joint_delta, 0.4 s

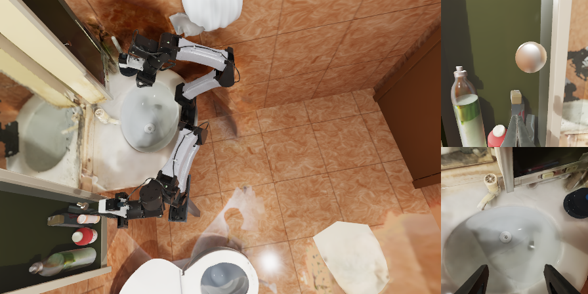R joints 0 38 58 -70 0 0, 177 -224 231, 63 1 -78, 1 -100 -1, 60. L joints 73 20 25 16 63 -16, 186 336 340, 98 15 15, 16 -99 -2, 0. Camera -188 382 1058, 2 -35 -94, -100 -4 0

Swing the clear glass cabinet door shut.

R500500500500500500499 L258622514511334593500
